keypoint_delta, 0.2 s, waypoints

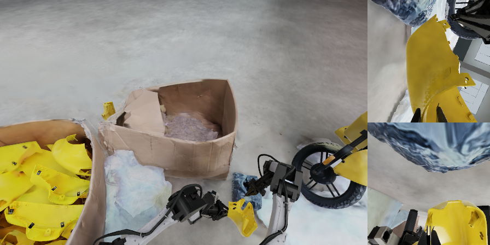R 385 1044 374, -56 79 -25, 62 20 -76, 3. L 255 1027 273, 94 35 0, 34 -90 28, 14. Camera 1194, 0 74 68, 100 0 0

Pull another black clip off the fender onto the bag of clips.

R523512523541528510537523517 L500500501494513495504487503
